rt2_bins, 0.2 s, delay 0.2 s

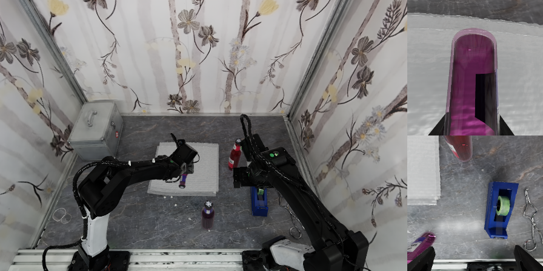R 226 -234 186, 24 -1 -97, 1 -100 1, 94. L 393 20 33, 59 -12 -80, -4 -99 11, 49. Camera -125 -56 883, 63 -1 -77, 0 -100 1

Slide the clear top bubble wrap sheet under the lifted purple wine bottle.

0 128 128 128 128 128 128 0 129 127 129 127 127 129 161
